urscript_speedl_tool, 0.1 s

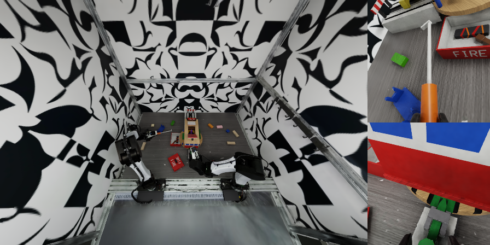R 71 828 329, -30 47 83, 94 -1 35, 31. L -243 792 497, 74 47 48, 22 50 -84, 15. Camera 904, 1 78 62, 100 -1 0

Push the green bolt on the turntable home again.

speedl(in_tool([-0.005, -0.003, 0.000, 0.02, -0.03, 0.00]), a=5) # right
rq_move(102) # right
speedl(in_tool([0.000, 0.000, 0.000, 0.00, 0.00, 0.00]), a=5) # left
rq_move(255) # left
